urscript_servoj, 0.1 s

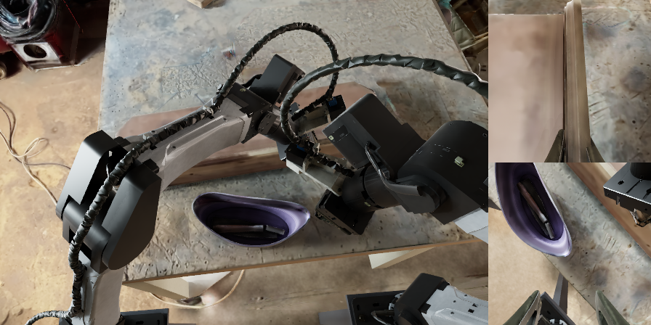R joints 38 66 67 -73 -4 -12, 173 -128 189, 19 24 -95, 78 -62 0, 53. L joints -44 123 96 -31 29 33, 329 -142 93, 1 -67 -74, -100 -7 5, 18. Camera 5 7 705, 43 0 -90, -7 -100 -3
servoj([0.6652, 1.1551, 1.1617, -1.2751, -0.0687, -0.2147]) # right
rq_move(109) # right
servoj([-0.7601, 2.1495, 1.6796, -0.5411, 0.5012, 0.5803]) # left
rq_move(205) # left

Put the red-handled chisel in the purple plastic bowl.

rq_move(108) # right
servoj([-0.7598, 2.2447, 1.6772, -0.4994, 0.4890, 0.6254]) # left
rq_move(255) # left
